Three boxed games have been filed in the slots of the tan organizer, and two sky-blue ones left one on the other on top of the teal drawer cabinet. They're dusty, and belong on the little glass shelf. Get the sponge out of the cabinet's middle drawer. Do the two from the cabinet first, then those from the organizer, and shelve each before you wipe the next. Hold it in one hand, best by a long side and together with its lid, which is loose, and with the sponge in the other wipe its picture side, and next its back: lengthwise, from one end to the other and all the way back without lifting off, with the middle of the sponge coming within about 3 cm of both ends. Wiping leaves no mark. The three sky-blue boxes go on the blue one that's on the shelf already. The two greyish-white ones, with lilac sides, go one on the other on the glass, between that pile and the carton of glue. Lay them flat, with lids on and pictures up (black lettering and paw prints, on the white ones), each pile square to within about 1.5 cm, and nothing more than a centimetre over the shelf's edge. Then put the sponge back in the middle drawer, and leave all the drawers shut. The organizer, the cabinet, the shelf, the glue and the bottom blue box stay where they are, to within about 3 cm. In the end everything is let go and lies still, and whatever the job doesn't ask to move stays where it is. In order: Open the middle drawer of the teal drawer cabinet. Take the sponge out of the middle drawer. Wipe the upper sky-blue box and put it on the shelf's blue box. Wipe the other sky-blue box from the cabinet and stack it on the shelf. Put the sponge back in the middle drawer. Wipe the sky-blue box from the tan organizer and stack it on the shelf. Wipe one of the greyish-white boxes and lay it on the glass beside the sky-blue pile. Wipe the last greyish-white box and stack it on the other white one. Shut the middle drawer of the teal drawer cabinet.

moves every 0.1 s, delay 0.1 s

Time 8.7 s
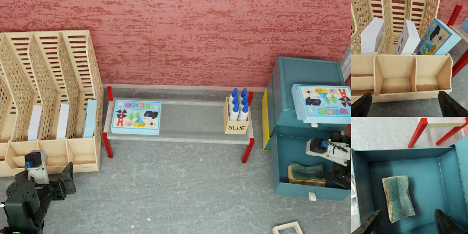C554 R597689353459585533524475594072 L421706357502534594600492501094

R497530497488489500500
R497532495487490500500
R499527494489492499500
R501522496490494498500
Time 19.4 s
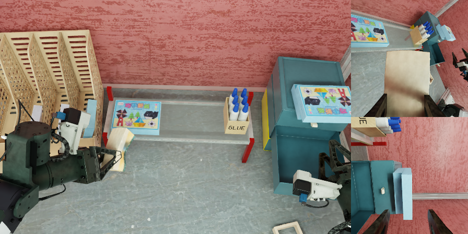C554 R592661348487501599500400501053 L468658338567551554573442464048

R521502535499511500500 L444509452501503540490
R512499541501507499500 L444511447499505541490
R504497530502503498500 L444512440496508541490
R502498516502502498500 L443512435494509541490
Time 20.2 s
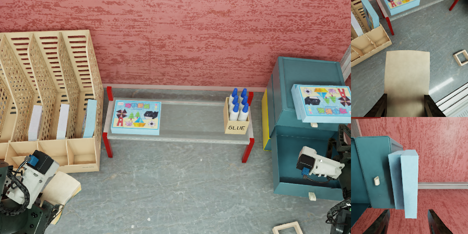C554 R600662359500504600501400504053 L442659312529581551588499452048

R499499504 L496503499
R499499504 L497501500
R499499504
R499499504
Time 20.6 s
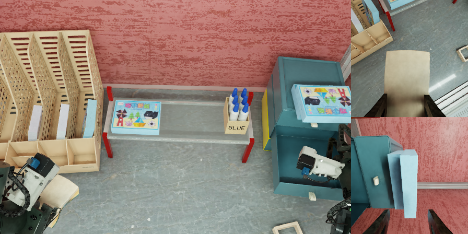C554 R600662359500504600501400504053 L440660311527583549587501451048

R499499504
R499499504
R499500503
R499501503
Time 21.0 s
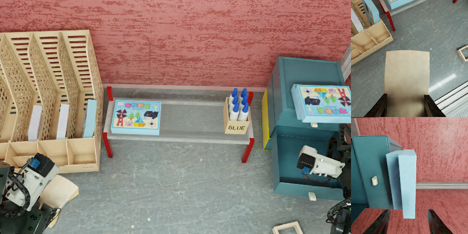C554 R600661359500503600500400503053 L440660311527583549587501451048

R498502503
R499502503
R499502503
R499502503
R499502503
R499502503
R499502503
R499502503
R499502502
R498501501
R498499501
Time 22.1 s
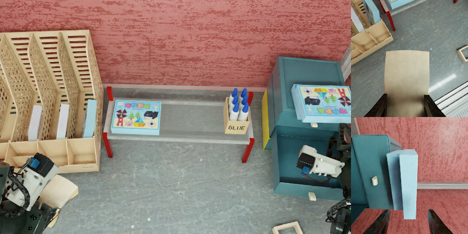C554 R600662360500503600500400503053 L440660311526583549588501452048

R498500501
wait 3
R498498511501501500500
R497496521 L500500500499500499490
R497496527
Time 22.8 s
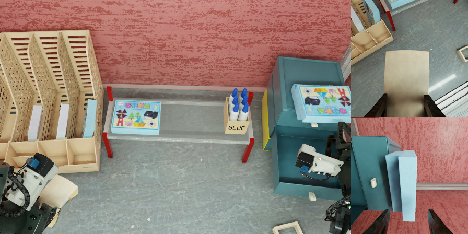C554 R599662362500502600500400502053 L440660311526583549588501452048

R500497526
R502499522500503501500 L502499500
R502499521 L503499499
R501500513 L503498500
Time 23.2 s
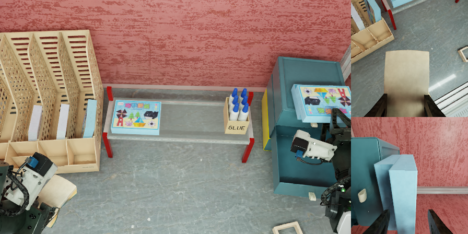C554 R598661371500502600499400502053 L439660311526583549588500453048

R502500506 L503498500
R502501501500501501460 L503498500
R502500500500501501460 L502499499
R501501500500501501467 L503499499
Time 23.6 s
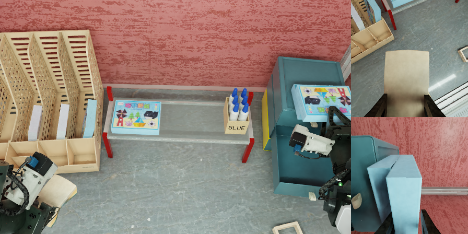C554 R598661373501502600499400502030 L440660311526583549588500453047

R501500500500501501474 L502499499
R501500500500501501474 L502499499
R501500500500500501474 L502499499
R499493487 L502499499
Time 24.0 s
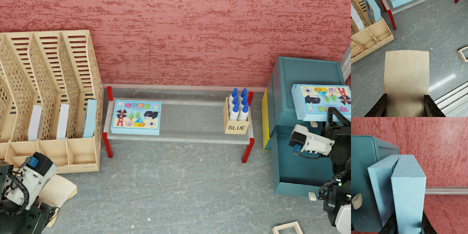C554 R598661373501502600499400502027 L440660311526583549588500453047

R498485475500499501490 L502499499
R494485454 L502499499
R490485439 L502499500
R483492431500497501490
R477500432499495501490
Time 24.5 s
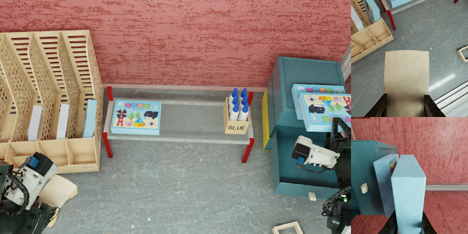C554 R596656360502502600499400502027 L440660311526583549588500453047

R463511444498491502490
R452520455497488502490
R440525471498485502490
R430527481499483502490
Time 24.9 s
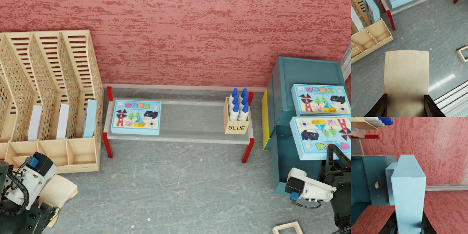C554 R585656342495499600499400499027 L440660311527583549588500453047

R427529487499482502490
R429529490500484502490
R431524491503485501490
R432518491505485502490
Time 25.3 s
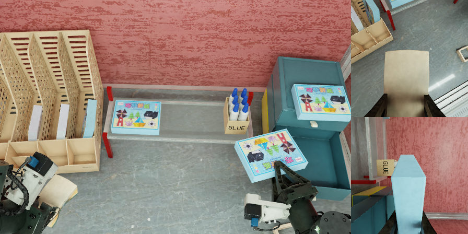C554 R557667338469504595499400504027 L440660311527583549588499453047

R433514492506486502490 L517501511501503501490
R434511492508486503490 L535503522501505502490
R432504493509485504490 L548506529501507503490
R431496495512485506490 L549507535501505503490
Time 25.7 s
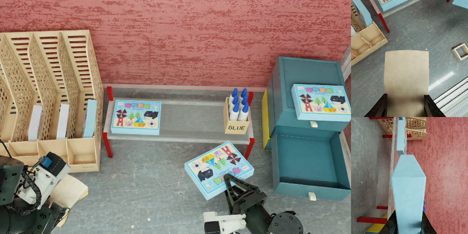C554 R530681336448510585495401509027 L448660312530584545584500445047

R429494495512484507490 L546508536501503504490
R426492496512483509490 L545504533502503503490
R452481498512489510490 L545502531503505503490
R479473499511495510490 L545505529502507503490
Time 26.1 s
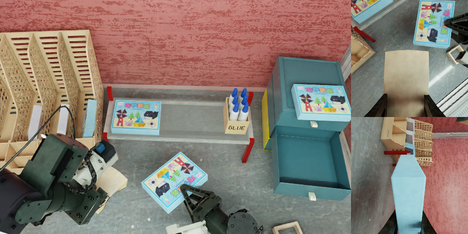C554 R505691334432512572492401508027 L465665321530587538577501437047

R498468499510499509490 L544508527500508504490
R503471501508501508490 L544508525499508505490
R503477501506501506490 L529504517501505504490
R503479501506501505490 L513503509502503503490
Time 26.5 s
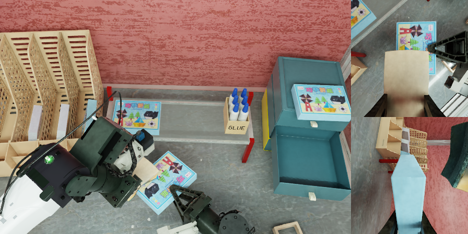C554 R502689333430506571495400504027 L481668329531589533571501430047

R503479501505501505490 L498501502502501503490
R503479501505501505490 L496500502502500502490
R503480501505500505490 L496500502
R502480500505500505490 L496500502
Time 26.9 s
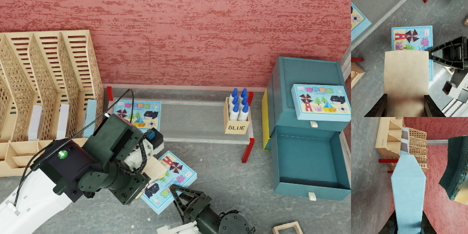C554 R502689333430506571495400504027 L483668330532589532570501429047

R502480500505500505490 L496500502
R502480500505500505490 L496500501
R503479501505500505490 L497500501
R502480500505500505490 L497500501
R502481500505500505490 L497500501
R502484500504500504490 L498500500
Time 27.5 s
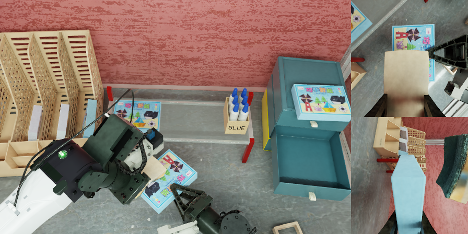C554 R502687333430505571496400503027 L483668330531589533570502428047

R501486500504500504490
R501486500504500504490 L498500500
R501486500504500504490 L498500500
R502488500503500503490 L498500500
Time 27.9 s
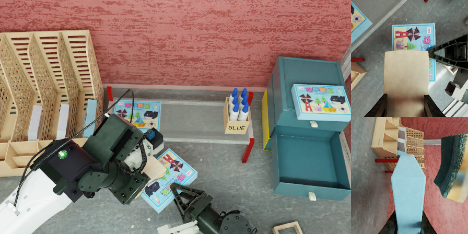C554 R502686333430503571497400502027 L483668330531589533570502428047

R502489500503500503490 L498500500
R501489500503500503490 L497500501
R501489500503500503490 L498500500
R502489500503500503490 L498500500
R502489500503500503490
R502489500503500503490
R501489500503500503490
R501489500503500503490
R502490500502500502490
